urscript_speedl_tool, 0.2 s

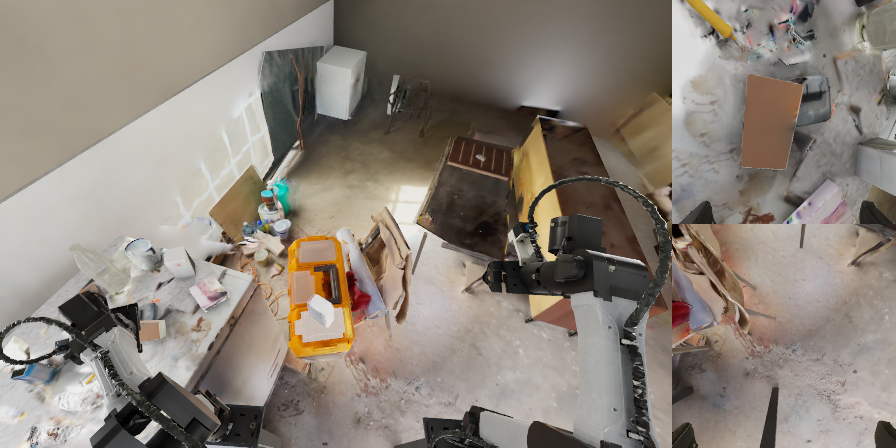R 398 547 316, 3 88 48, 100 -1 -5, 93. L -522 715 259, -42 83 37, -24 -49 84, 76. Camera 865, 1 75 66, 100 -1 0

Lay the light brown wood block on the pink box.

speedl(in_tool([0.000, 0.000, 0.000, 0.00, 0.00, 0.00]), a=5) # right
rq_move(0) # right
speedl(in_tool([-0.001, -0.003, 0.000, 0.01, -0.01, 0.00]), a=5) # left
rq_move(47) # left
